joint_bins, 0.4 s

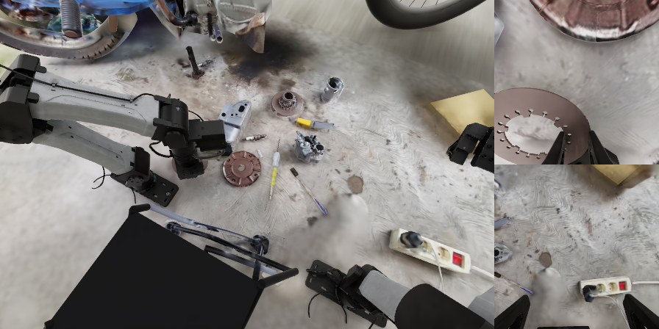R joints -13 77 97 -84 -5 -12, 272 -358 297, 46 -1 -89, -1 -100 1, 95. L joints -55 66 36 -62 0 -10, 86 191 41, -2 3 -100, -71 -70 -1, 24. Camera -99 -76 700, 38 19 -91, 47 -88 1

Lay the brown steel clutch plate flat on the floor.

128 128 128 128 128 128 255 125 135 119 144 127 124 0
